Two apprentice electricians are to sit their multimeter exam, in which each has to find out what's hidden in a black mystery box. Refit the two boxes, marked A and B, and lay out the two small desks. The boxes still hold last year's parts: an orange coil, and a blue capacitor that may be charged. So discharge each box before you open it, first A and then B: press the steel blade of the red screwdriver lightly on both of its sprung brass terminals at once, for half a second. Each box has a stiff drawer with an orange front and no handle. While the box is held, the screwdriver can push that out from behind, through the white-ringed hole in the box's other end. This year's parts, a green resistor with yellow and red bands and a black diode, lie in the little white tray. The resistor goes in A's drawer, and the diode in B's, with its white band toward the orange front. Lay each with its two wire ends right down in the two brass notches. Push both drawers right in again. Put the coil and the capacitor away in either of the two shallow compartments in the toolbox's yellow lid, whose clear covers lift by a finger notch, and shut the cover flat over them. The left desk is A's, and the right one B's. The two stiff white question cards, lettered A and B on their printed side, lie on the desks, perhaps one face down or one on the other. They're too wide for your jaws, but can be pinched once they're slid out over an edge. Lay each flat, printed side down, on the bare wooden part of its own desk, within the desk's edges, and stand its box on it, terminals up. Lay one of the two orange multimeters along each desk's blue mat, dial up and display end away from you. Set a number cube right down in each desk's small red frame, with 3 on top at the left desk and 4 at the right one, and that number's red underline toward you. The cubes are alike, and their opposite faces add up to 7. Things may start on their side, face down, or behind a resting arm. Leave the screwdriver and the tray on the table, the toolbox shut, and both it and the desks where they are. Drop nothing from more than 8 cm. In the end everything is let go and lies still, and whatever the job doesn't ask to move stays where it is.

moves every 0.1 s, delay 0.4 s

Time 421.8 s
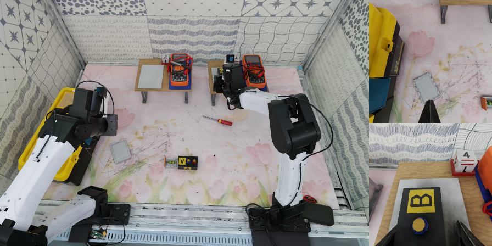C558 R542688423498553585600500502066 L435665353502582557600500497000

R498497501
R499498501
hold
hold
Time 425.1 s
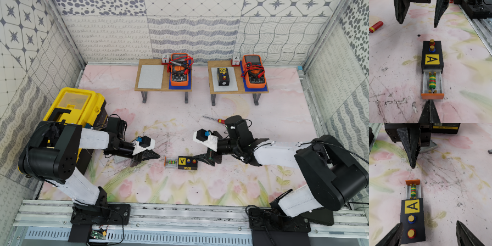C558 R508697340415551513511494599066 L474703338590543495494500400000

R502518482492495497500
R503517484493496497500
R504513488494497498500
R503507492497498499500
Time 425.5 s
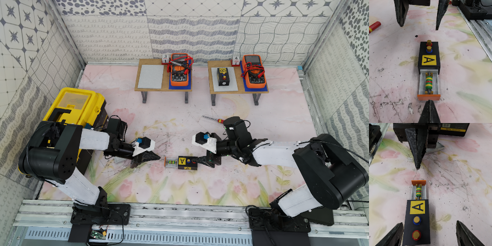C558 R507698339414551510508494599066 L474703337590543494494499400000

R501502497
hold
hold
hold
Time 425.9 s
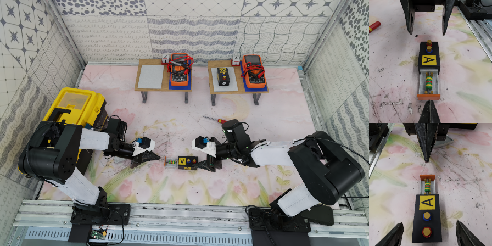C558 R508701335415552504505499600066 L474703337590543494494499400000

R496508501
R492517500500499500500
R489524501
R488525502
R488519506504501502500
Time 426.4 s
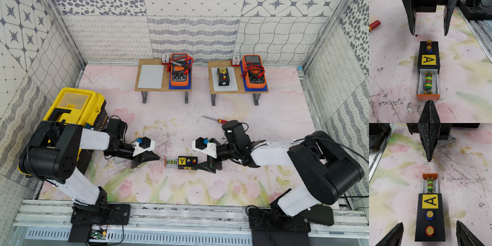C558 R508702335415552504504499600066 L474703337590543494494498400000

R488515508505502503500
R491506510505503503500
R494500510504503502500
R496496510504504502500
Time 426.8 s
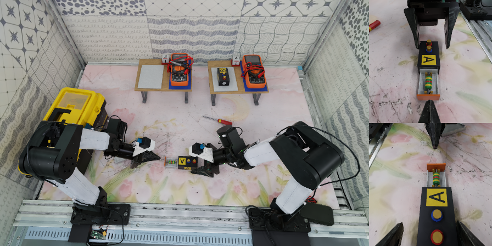C558 R505712332416554499501503600066 L474703337590543494494498400000

R497496509503504501500
R498497508502504500500
R499499507502503500500
R499499506502503500500
